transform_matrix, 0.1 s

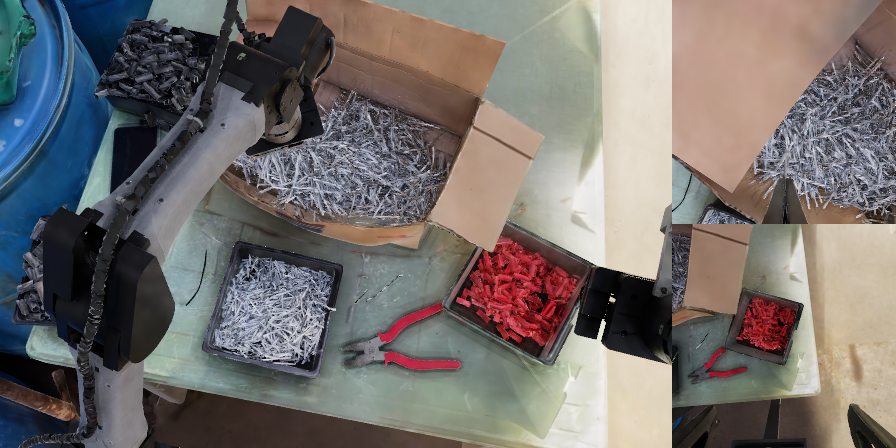R 273 -276 316, 45 -1 -89, -1 -100 0, 93. L 462 144 161, 33 9 -94, 50 -86 9, 3. Camera 51 -32 896, 37 9 -92, 24 -97 0
right matrix: 0.894 -0.010 0.449 0.273 -0.009 -1.000 -0.005 -0.276 0.449 0.001 -0.894 0.316; gripper: 0.093
left matrix: 0.804 0.496 0.329 0.462 0.496 -0.864 0.092 0.144 0.329 0.089 -0.940 0.161; gripper: 0.003

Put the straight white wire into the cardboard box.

right matrix: 0.893 -0.010 0.449 0.273 -0.009 -1.000 -0.004 -0.276 0.449 -0.001 -0.894 0.316
left matrix: 0.835 0.393 0.386 0.489 0.381 -0.918 0.110 0.129 0.397 0.055 -0.916 0.163; gripper: 0.001
